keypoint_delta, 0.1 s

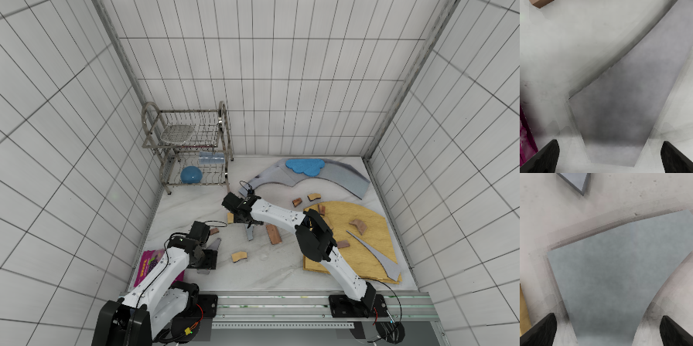R -44 864 456, 4 91 41, 100 -1 -8, 81. L -226 870 256, 0 99 11, 100 0 0, 89. Camera 892, 0 77 64, 100 0 0

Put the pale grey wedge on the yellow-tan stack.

R499512500493499502502501501 L502509505506498509497500511
